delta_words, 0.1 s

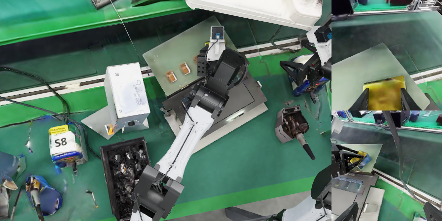R 346 962 346, -67 51 54, 70 20 68, 95. L 142 1019 383, 7 57 82, 100 -8 -3, 44. Camera 1177, 0 98 20, 100 0 0

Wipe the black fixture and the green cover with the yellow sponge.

R right 0 open 1 L right 16 up 20 near 5 cw 3 tipright 1 close 4
